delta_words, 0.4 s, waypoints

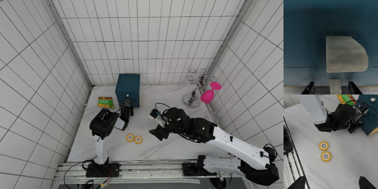R 63 589 276, -66 66 37, 49 0 87, 78. L -120 838 570, 3 38 93, 100 0 -4, 48. Camera 875, -1 76 64, 100 1 0

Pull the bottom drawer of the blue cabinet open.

R right 0 tipaway 0 open 1 L right 1 down 3 near 3 tipnear 1 close 1
